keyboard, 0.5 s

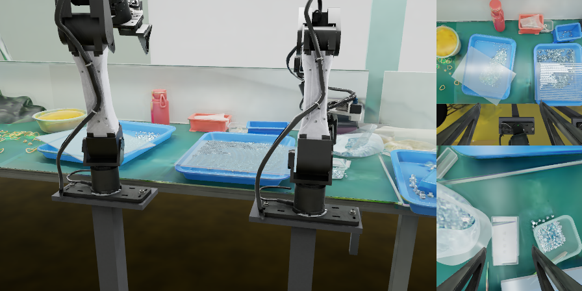R 322 359 1136, 37 91 -19, -38 -4 -92, 70. L -243 94 1163, 10 88 46, 97 1 -23, 92. Camera 418, 0 30 95, 100 0 0

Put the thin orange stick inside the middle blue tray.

R> r1 x1
